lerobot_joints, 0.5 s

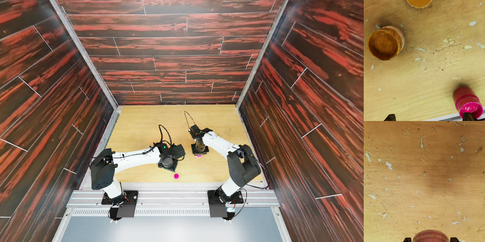R joints 29 92 62 -57 0 22, 246 -165 76, 3 2 -100, 14 -99 -1, 31. L joints -63 100 72 -59 -5 -46, 158 22 83, 10 -2 -100, -29 -96 -1, 56. Camera -112 -56 884, 62 0 -79, 0 -100 0
{"right_j1.pos": 29.3, "right_j2.pos": 92.3, "right_j3.pos": 62.1, "right_j4.pos": -57.0, "right_j5.pos": 0.0, "right_j6.pos": 21.7, "right_grip.pos": 34, "left_j1.pos": -63.4, "left_j2.pos": 99.6, "left_j3.pos": 72.1, "left_j4.pos": -58.9, "left_j5.pos": -4.8, "left_j6.pos": -46.4, "left_grip.pos": 62}

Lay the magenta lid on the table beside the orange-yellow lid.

{"right_j1.pos": 34.4, "right_j2.pos": 104.3, "right_j3.pos": 75.2, "right_j4.pos": -60.5, "right_j5.pos": 0.0, "right_j6.pos": 26.5, "right_grip.pos": 20, "left_j1.pos": -75.0, "left_j2.pos": 98.5, "left_j3.pos": 72.1, "left_j4.pos": -57.8, "left_j5.pos": -10.1, "left_j6.pos": -57.3, "left_grip.pos": 62}
